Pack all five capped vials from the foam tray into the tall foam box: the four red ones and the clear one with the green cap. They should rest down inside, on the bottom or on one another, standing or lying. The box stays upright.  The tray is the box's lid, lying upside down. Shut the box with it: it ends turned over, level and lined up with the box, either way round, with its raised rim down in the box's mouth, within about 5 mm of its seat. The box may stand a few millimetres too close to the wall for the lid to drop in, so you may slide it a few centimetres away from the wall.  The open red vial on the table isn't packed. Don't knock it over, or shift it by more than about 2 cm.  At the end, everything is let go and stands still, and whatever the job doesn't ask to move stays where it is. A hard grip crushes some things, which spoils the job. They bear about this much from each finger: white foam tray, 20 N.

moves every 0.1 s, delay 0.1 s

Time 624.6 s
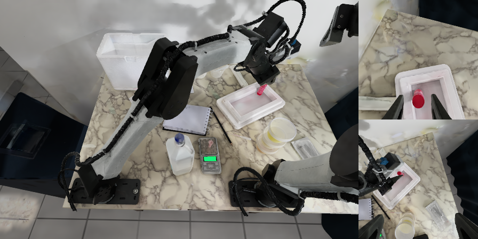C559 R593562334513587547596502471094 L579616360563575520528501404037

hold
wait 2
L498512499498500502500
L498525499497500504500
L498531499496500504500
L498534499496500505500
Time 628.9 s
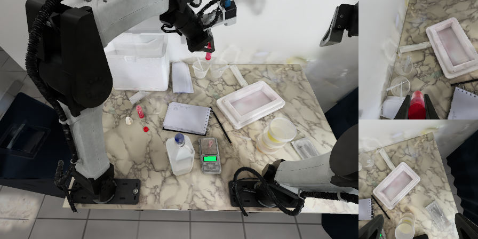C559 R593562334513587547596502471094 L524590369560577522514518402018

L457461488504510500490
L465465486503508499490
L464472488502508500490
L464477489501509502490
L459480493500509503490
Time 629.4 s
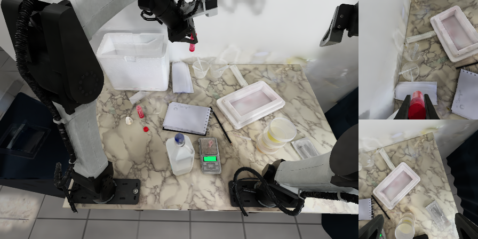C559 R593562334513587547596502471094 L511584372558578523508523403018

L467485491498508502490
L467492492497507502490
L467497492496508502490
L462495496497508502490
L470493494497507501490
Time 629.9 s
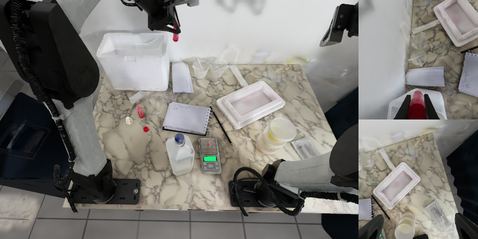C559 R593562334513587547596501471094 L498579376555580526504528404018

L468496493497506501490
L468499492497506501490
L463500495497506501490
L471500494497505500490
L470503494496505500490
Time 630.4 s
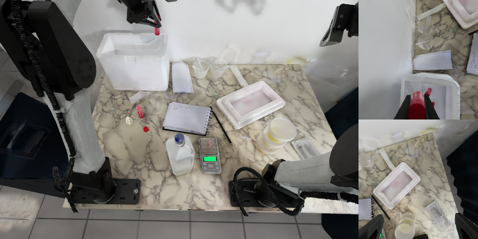C559 R593562334513587547596501471094 L481577383550581529501533406018

L470506492496505500490
L467507494496505500490
L472506492495505499490
L477506492496504498490
L485507490496505498490
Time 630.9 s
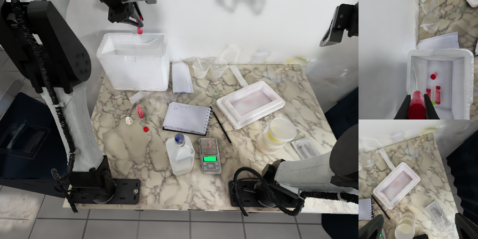C559 R593562334513587547596502471094 L469580386547583530500534406018

L489507489495504497490
L491509490495504497490
L492509490494503496490
L493507490495503496490
L497504488495503496490
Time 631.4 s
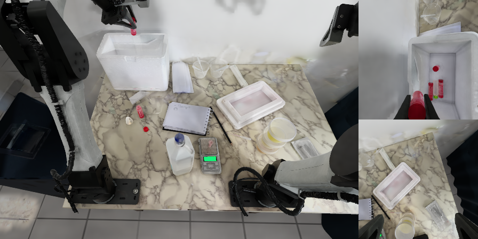C559 R593562334513587547596502471094 L463583388545584530497535406018

L500505486494503495490
L503507485494503495490
L503510483493503495490
L503510483493502495490
L503503485495502495490
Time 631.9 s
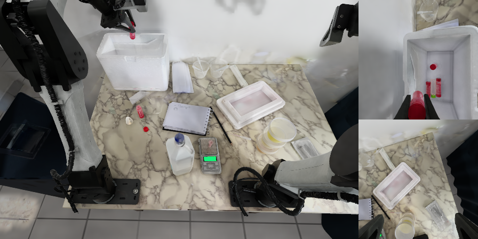C559 R593562334513587547596502471094 L462587387545585526497531405018

L503496488498502495490
L503493488498502495490
L503493488498502495490
L503493487498502495490
L503494488498502496490
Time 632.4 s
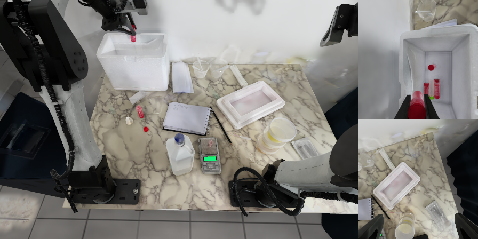C559 R593562334513587547596502471094 L462588387547585525497530405018

L502493489499501497490
L502490491
L501491492
L501494495
L500499497
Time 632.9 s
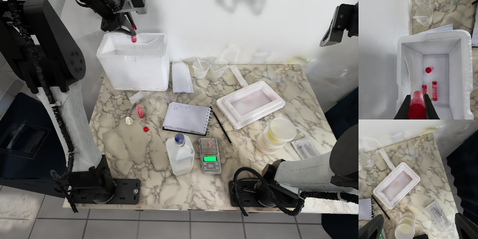C559 R593562334513587547596501471094 L463586385549583525496531405018

L499502499
L499502500
L499502500
hold
L499502501
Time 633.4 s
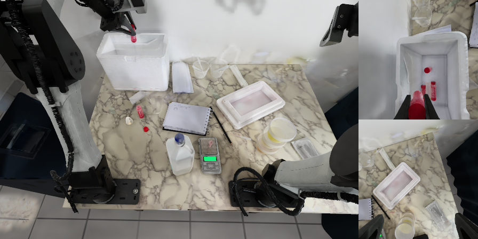C559 R593562334513587547596501471094 L463586384549583524497530405018

hold
L499502501
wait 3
L501510507500500499490
L502519513501501499490
L503533515499501498490
L504543517497501498490
L505545516496501497490
L506550516495501497490
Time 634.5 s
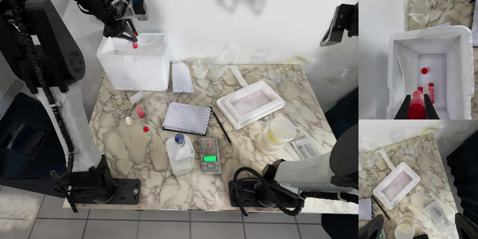C559 R593562334513587547596501471094 L463593384550584521497526404018

L506553515494502497490
L506545514496502497490
L506545510495501498490
L505544504495501498490
L504544500494501499490
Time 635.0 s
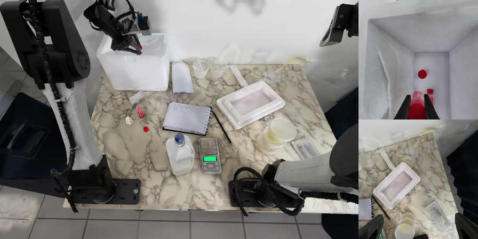C559 R593562334513587547596501471094 L463607386551585515497519402018

L504546498492501499490
L504545498492501499490
L504545498491501499490
L504537499493501499490
L504530500494501499490
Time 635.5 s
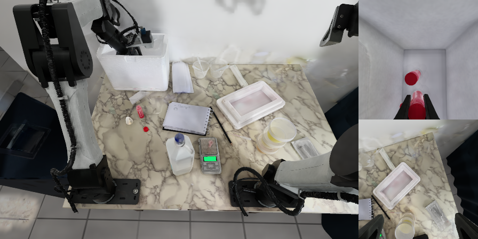C559 R593562334513587547596501471094 L463620384551586506497509400018

L504522500496501499490
L504518501497501499490
L504516501
L504516501
R498501505501494496460 L504516501497501500514
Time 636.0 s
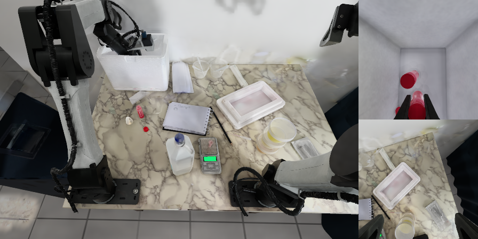C559 R593562334513587547596501471094 L463622384551586505497508400018

R496501510502488492460 L503515501497501500512
R490509512501481490461 L503499500498501499509
R484515513500476489481 L502480499500500498500
R482516512500476489490 L503459502504499498500
R484513512501477489500 L504447501506499498500
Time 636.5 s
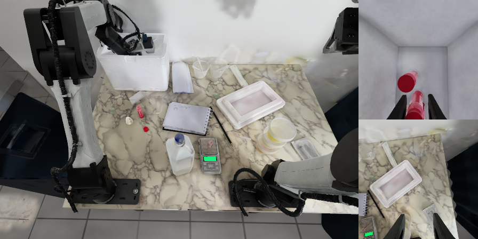C559 R589567336509588547599496487037 L463624384551586504497506400029

R488510511502480490500 L504445500506498498500
R489509510502481491500 L504437501508495496500
R489509510501481491500 L505431504510492494500
R487510510501480492500 L506428506512491493500
R486513510500479492500 L507426502511488490500
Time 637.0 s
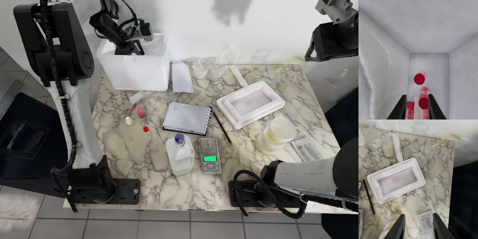C559 R583574340505588547598488514036 L465610387554583513501514401029

R485517510500477492500 L508427498510485488500
R487513509500480493500 L506438497509486488500
R487516511499479493500 L506440495509484487500
R486518513499477493500 L506442495509483485500
R488518511498481494500 L505451497509485488500
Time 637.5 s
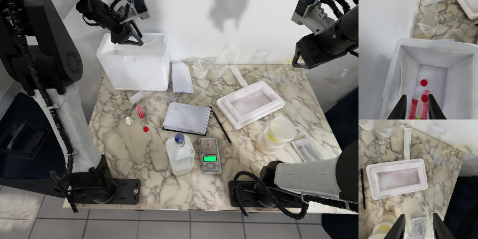C559 R578580342501589545591481537036 L467593384561575526519518404029

R487522511497480494500 L506447495510484486509
R487523512496478493500 L507446493511482484509
R485526513496474491500 L510448486511480482505
R485527512496473489500 L513446484512479481500
R486525511497472488500 L512449486513477482500
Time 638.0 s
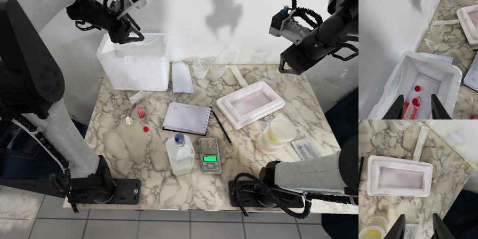C559 R572588345496592539576477561036 L470583377564564543543517411037

R487523511497472488500 L510454488513476483500
R487523512497472488500 L510459487513476482500
R486524512497472488500 L507462486513475482500
R485525510496472489500 L504464483513474482500
R485524510497472489500 L503464481514474482500
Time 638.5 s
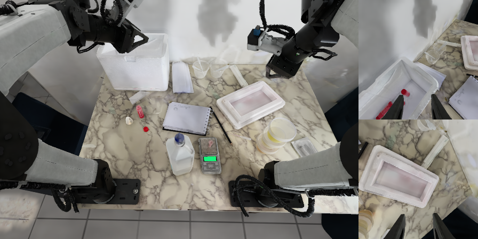C559 R567595349495593535552472581036 L474579367562551559564510424037

R485524509497472489500 L503466478514473481500
R485525508496472489500 L502468477515473481500
R485525508496472489500 L500468477515472480500
R485525508496472489500 L498468477516471479500
R485525507495472489500 L495467480516470478500
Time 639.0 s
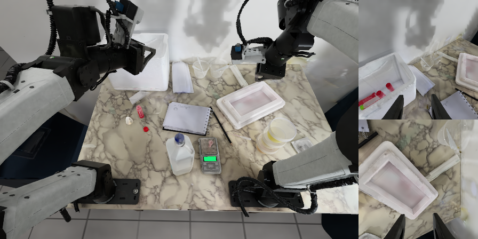C559 R560603352494595530516471594036 L481579351553537576582498443037

R485525507495472489500 L492466482516469477500
R486524507494472489500 L486464488517468476500
R486522508495472489500 L480463492517467475500
R486521508494471490500 L475461496517467474500
R486518510495471491500 L473459498517467473500
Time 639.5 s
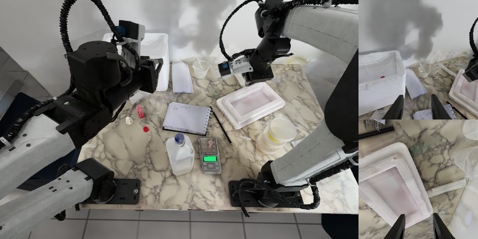C559 R554612354496597522485478596036 L484579343541524588591489461037

R490517508494476493500 L480464500515473477500
R494515504494482494500 L487471501512479480500
R497513500494487496500 L492478502510484484500
R498511499495489496500 L494482501509487486500
R498509498495491497500 L494483500508489488500
